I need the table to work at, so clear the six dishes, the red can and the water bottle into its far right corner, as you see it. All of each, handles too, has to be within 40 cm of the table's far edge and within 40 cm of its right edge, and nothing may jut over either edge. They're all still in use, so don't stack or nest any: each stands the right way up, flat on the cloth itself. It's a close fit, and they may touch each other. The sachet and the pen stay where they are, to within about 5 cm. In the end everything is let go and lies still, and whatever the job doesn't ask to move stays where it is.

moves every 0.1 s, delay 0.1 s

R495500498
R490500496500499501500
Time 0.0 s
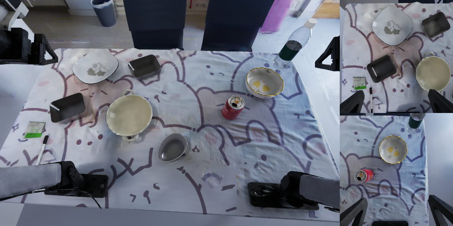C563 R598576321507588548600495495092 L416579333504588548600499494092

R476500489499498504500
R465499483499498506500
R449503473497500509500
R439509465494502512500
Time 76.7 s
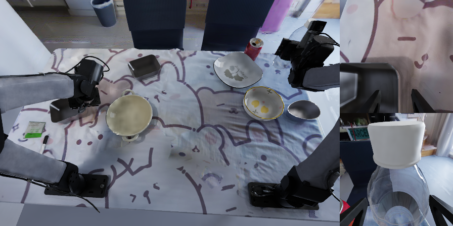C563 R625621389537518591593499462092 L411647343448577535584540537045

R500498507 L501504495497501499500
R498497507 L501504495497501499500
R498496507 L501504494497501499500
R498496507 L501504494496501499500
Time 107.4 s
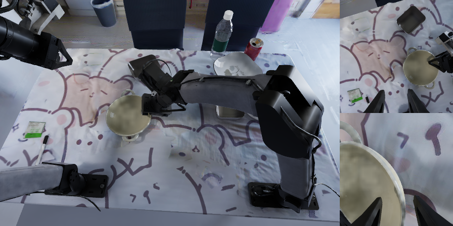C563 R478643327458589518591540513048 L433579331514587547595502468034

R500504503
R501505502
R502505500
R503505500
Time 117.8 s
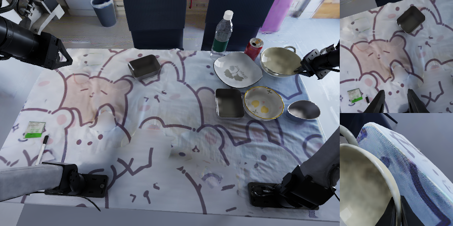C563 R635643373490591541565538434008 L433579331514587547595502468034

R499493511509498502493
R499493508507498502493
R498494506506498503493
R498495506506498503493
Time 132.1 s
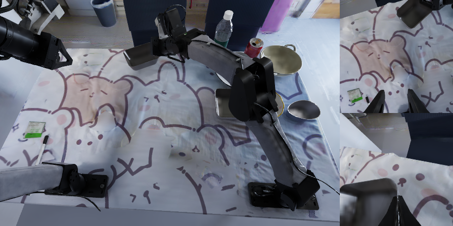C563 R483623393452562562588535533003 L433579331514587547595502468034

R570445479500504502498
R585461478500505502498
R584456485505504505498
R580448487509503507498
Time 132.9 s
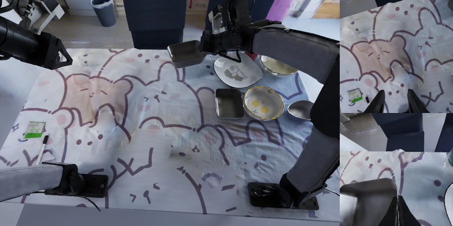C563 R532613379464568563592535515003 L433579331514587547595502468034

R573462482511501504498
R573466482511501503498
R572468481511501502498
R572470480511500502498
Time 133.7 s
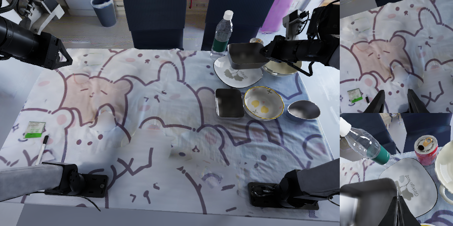C563 R586611368476565573593536499003 L433579331514587547595502468034

R567484473506498500498
R566487472505497500498
R565490473505496500498
R559494478504495501498
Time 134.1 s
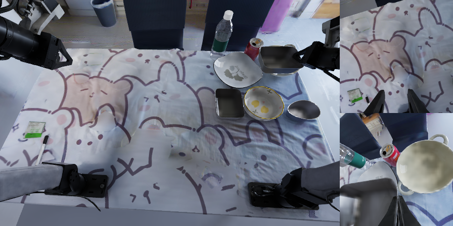C563 R613611361483563576593535491003 L433579331514587547595502468034

R555497482504495501498
R543502485504494501498
R535506487505494501498
R520515492505494501498
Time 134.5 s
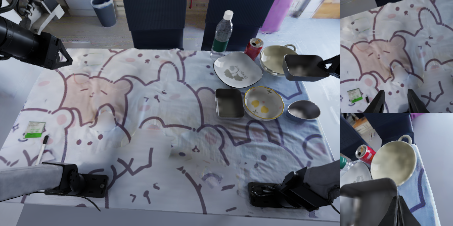C563 R633616356486564575593534488003 L433579331514587547595502468034

R509522496505495501498
R502520500506495500498
R500519501506495500498
R501511501507496500498
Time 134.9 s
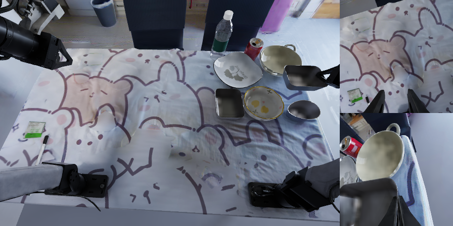C563 R638629353485566574593535487003 L433579331514587547595502468034

R501503502508496500498
R500494501508496500498
R500489501507496500498
R499487500507497501498
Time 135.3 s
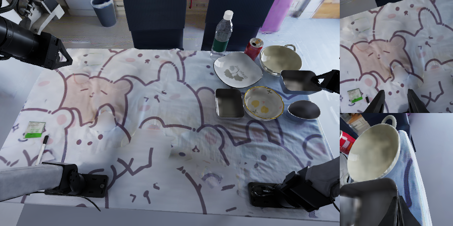C563 R639634354485565574593534488003 L433579331514587547595502468034

R498488499506497502498
R498488498506497502498
R498488498505497502498
R498489498505497502498
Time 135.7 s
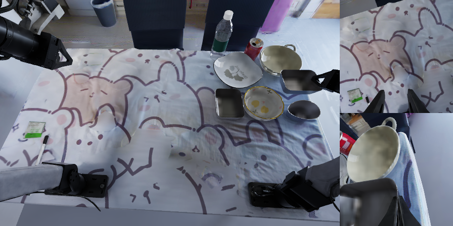C563 R639634354486565575594533489003 L433579331514587547595502468034

R497489498505497503498
R497489498505497503498
R498489498505497503498
R497489498505497503498
R497489498505497503498
R497489498505497503498
R497489497505497503498
R497489497505497503498
R497490498504497502498
R497490499504497501498
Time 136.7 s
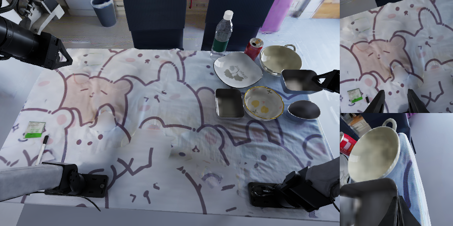C563 R639634354486564576593534489003 L433579331514587547595502468034

R497490499504497501498
R497490499504497501498
R497490499504497501498
R497490499504497501498
R497490499504497501498
R497491499503497501498
R498492499502498501498
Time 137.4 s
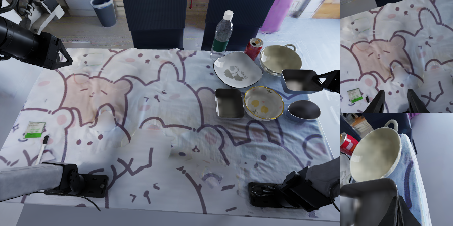C563 R639633354484562576593535491003 L433579331514587547595502468034

R498493499
R499494499
R499494499
R499495499
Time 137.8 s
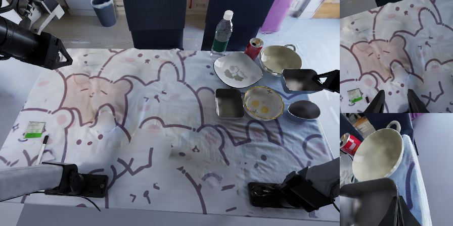C563 R639633354483561577593536493003 L433579331514587547595502468034

R500501500
R500506500
R501514501
R501521501499500500498
R502525501
R501524500
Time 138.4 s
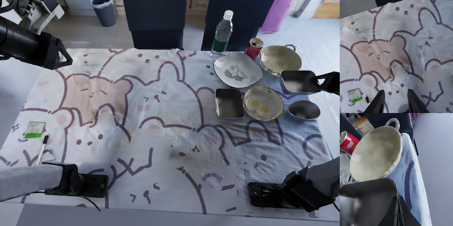C563 R639635354483561577593536493003 L433579331514587547595502468034

R502519501
R502516501
R502514501
R502513501
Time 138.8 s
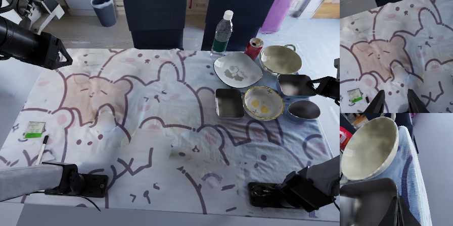C563 R639641354482562577593536493003 L433579331514587547595502468034

R502511501
R502509501
R501507500
R500506499
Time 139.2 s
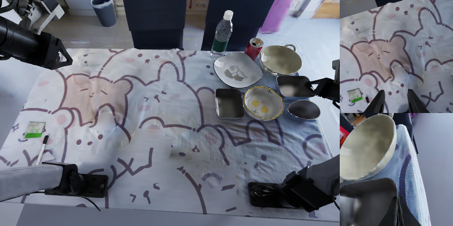C563 R639643354483561577593536493003 L433579331514587547595502468034

R500506499
R500506499
R500505499
R500506499
R500506499
R500506499
R500505499
R500506499
R500505499
R500505499
R500504499
R500504499
R500504499
R500504499
R500504499
R500504499
R500503500
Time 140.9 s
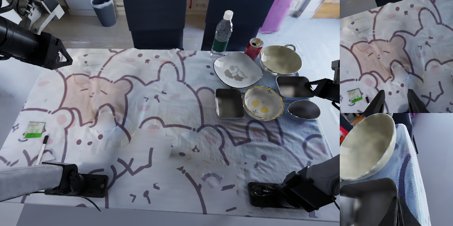C563 R639644354482561577593536493003 L433579331514587547595502468034

hold
hold
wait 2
R501500500500501499532
R501500500500501499532
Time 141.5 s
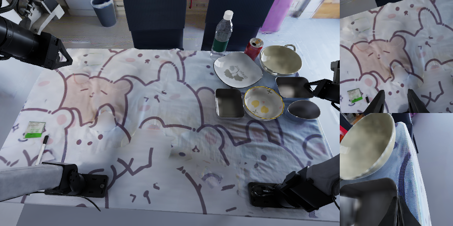C563 R639645354482562577593536493008 L433579331514587547595502468034

R501500500500501499521
hold
hold
hold
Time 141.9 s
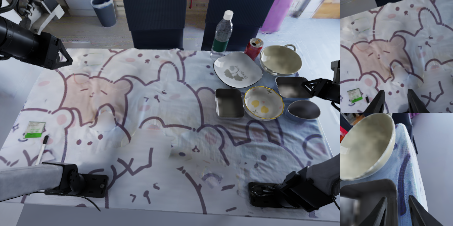C563 R639644354483561577593535493034 L433579331514587547595502468034

R502492499
R503483500
R507460500501502498500
R511437501502503497500
R513426500502504495500
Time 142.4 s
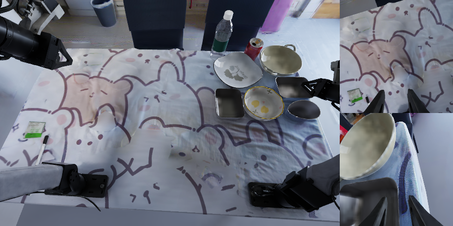C563 R639643354482562577593536493034 L433579331514587547595502468034

R511428498500505494500
R491440492494504496500
R474449487489502498500
R459443484485502496500
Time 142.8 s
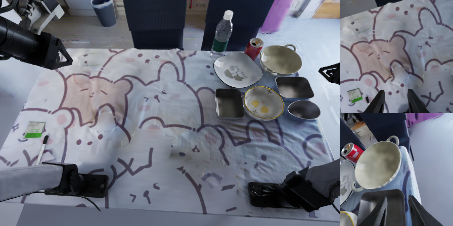C563 R642624355488559580595530492034 L433579331514587547595502468034

R450433484483501493500
R448430482482503491500
R452434478480505490500
R455443473478507490500
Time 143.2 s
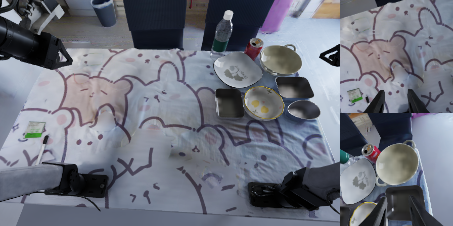C563 R627602354492569572597521491034 L433579331514587547595502468034

R457449471477508489500
R460455469480507488500
R462460469482506488500
R466475470484504490500
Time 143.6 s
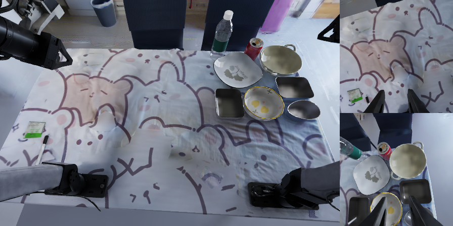C563 R610583354500578562599508490034 L433579331514587547595502468034

R469486473485502491500
R474501478487501493500
R478507483489500494500
R486507487492501495500
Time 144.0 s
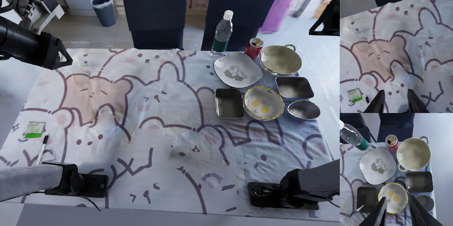C563 R598578350503584555600501493034 L433579331514587547595502468034

R492505490494502496500
R498504491495503496500
R500503491495503497500
R501503491496502497500
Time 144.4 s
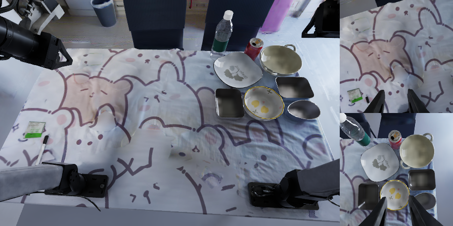C563 R595578349504585553600499495034 L433579331514587547595502468034

R502503492496502497500
R501502492496502497500
R501502492496502497500
R501502492496502497500
R501502492496502497500
R501502493497502497500
R501501494497502498500
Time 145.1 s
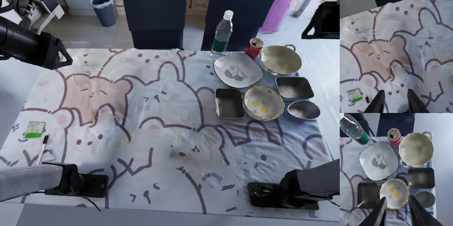C563 R595579348505586551600497494034 L433579331514587547595502468034

R502500496
R502499497
R501498498
R501498498
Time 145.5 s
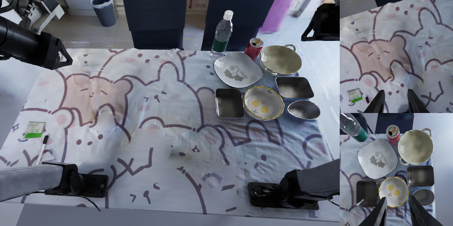C563 R595580348506587549600497494034 L433579331514587547595502468034

R501497498
R501497499
R501497499
R501497499
R501497498
R501497498
R501497499
R500497499
R500497499
R500497499
R500497499
R500497499501500500540 L500500501500500500540
R500497499501500500540 L500500501500500500540
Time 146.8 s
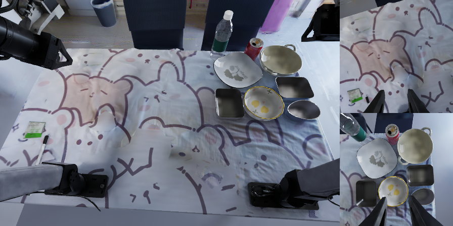C563 R595580348507587549600496493043 L433579331514587547595502468044

R500497499501500500539 L500500500500500500539
R500497499501500500520 L500500500500500500520
R500497499501500500510 L500500501500500500510
R500497499
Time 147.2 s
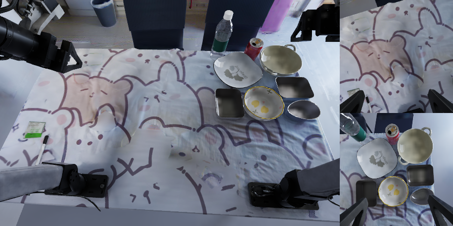C563 R595580348507587549600496493091 L433579331514587547595502468092

R500497499
R500497499
R500497499
R500497499
R500497499
R500497499
R500497499
R500497500
R500497500
R500497499
R500497499
R500497499
R500497499
R500497499
R500497500
R500497500
R500498500
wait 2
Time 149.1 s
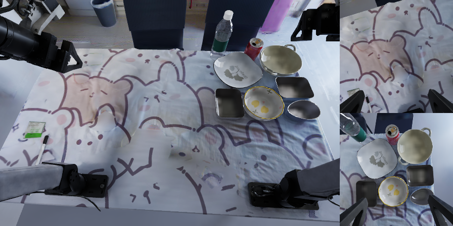C563 R595580348507587549600496493092 L433579331514587547595502468092

hold
hold
hold
hold
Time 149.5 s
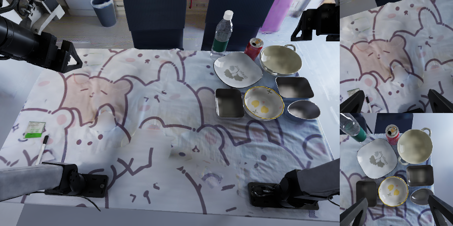C563 R595580348507587549600496493092 L433579331514587547595502468092

hold
hold
hold
hold
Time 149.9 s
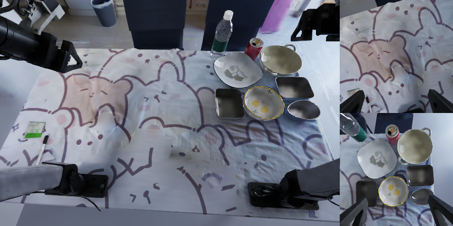C563 R595580348507587549600496493092 L433579331514587547595502468092

hold
hold
hold
hold
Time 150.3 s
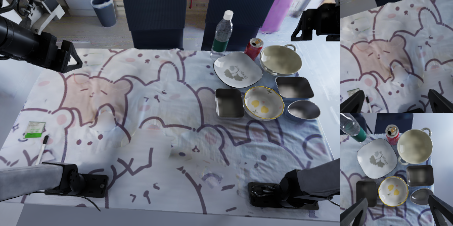C563 R595580348507587549600496493092 L433579331514587547595502468092

done
